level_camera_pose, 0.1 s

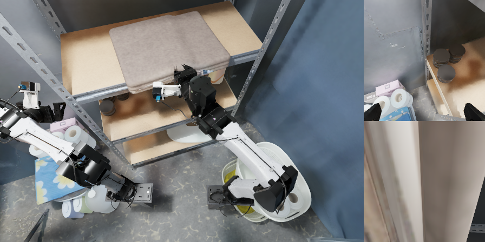R -15 499 476, -38 3 92, -2 -100 2, 33. L -508 632 411, 0 55 83, 100 3 -3, 95. Camera 1549, 0 88 47, 100 0 0
R496625369462503592498400502033 L373658353500555583600503497095

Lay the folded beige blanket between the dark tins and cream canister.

R500608357468493594502400493000
